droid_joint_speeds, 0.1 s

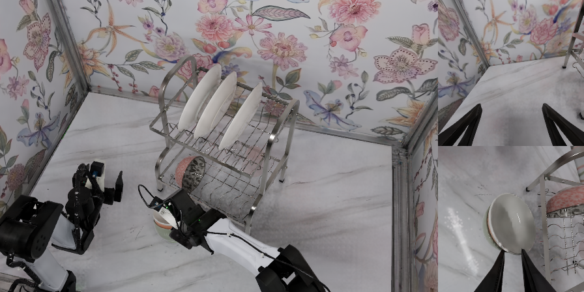R joints 57 99 71 -30 9 -20, 256 45 113, 41 35 -84, 90 -33 30, 26. L joints -2 91 11 71 -8 9, 363 323 112, 98 13 -16, 10 -98 -18, 94. Camera -251 -175 1204, 58 14 -80, 24 -97 0

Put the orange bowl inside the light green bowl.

[-0.06, -0.05, -0.26, 0.58, 0.01, 0.53, 0.72, 0.00, 0.00, 0.00, 0.00, 0.00, 0.00, 0.00]
